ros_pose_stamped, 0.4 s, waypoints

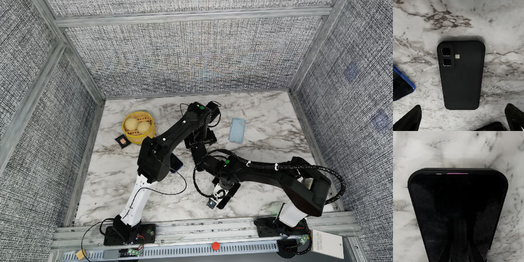R 158 -91 24, 1 0 -100, 66 75 1, 19. L 351 5 86, -1 2 -100, 20 -98 -2, 93. Camera -117 21 921, 55 -1 -83, -5 -100 -3
right_pose: {position: {x: 0.1582, y: -0.0915, z: 0.0239}, orientation: {x: 0.352, y: 0.936, z: 0.003, w: 0.006}}
right_gripper: {position: 0.0193}
left_pose: {position: {x: 0.3507, y: 0.0051, z: 0.0864}, orientation: {x: -0.995, y: -0.103, z: 0.004, w: 0.011}}
left_gripper: {position: 0.0935}

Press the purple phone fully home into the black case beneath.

right_pose: {position: {x: 0.1576, y: -0.0939, z: 0.0241}, orientation: {x: 0.351, y: 0.936, z: -0.007, w: 0.003}}
right_gripper: {position: 0.0221}
left_pose: {position: {x: 0.3507, y: 0.0052, z: 0.0863}, orientation: {x: -0.995, y: -0.104, z: 0.009, w: 0.008}}
left_gripper: {position: 0.0943}
